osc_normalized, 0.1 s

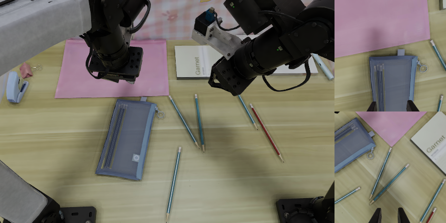R 253 -63 200, 32 33 -89, 71 -71 -1, 21. L 301 140 145, 17 -5 -98, -17 -98 2, 36. Camera -52 59 596, 50 -3 -87, -4 -100 1

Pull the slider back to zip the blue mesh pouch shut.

done
